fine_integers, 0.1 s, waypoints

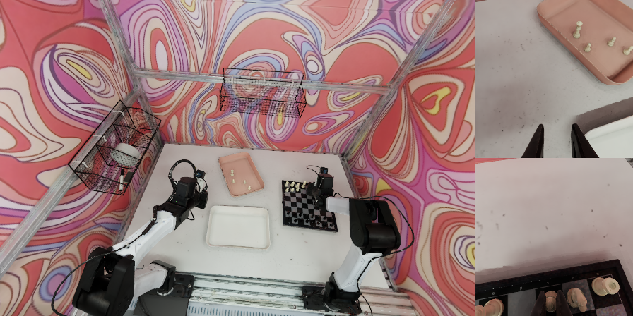R 472 -328 46, 75 -17 -64, -22 -98 0, 10. L 336 218 134, 73 -19 -66, -25 -97 0, 22. Camera -93 53 882, 65 3 -76, 7 -100 3
47221,-32769,4633,27416,-3053,12938,968,33595,21819,13364,27470,-3438,12435,2227

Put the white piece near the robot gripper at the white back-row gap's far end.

47228,-32809,4600,27435,-3061,12903,754,33635,21734,13392,27390,-3530,12401,2200
